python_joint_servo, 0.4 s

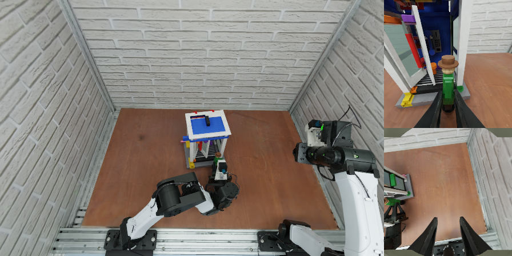R joints -8 61 78 -73 0 0, 247 -340 292, 56 -8 -83, -15 -99 0, 40. L joints -70 130 57 56 -72 -13, 302 -53 87, 100 6 -8, 5 -100 -4, 19. Camera -121 68 897, 62 0 -78, 1 -100 1
right.servo_j([-0.133, 1.062, 1.361, -1.267, 0.007, 0.002])
right.gripper.move(0.040)
left.servo_j([-1.215, 2.266, 1.002, 0.981, -1.259, -0.221])
left.gripper.move(0.019)

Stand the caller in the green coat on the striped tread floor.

left.servo_j([-1.217, 2.250, 1.009, 1.011, -1.282, -0.217])
left.gripper.move(0.005)
